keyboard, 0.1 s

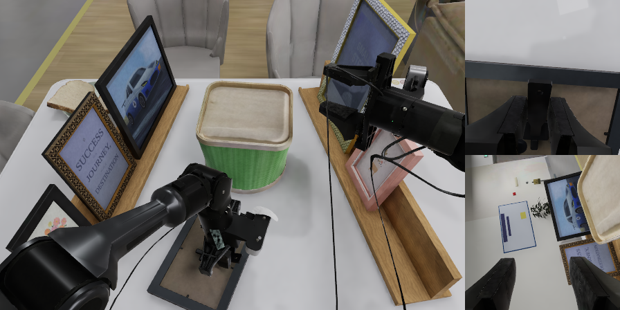R 155 352 453, -72 13 68, -1 98 -20, 48. L -18 651 315, 14 99 -6, -36 0 -93, 17. Camera 706, -1 75 67, 100 1 0

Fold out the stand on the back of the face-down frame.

L> a1 r1 w2 q3 l2 x17
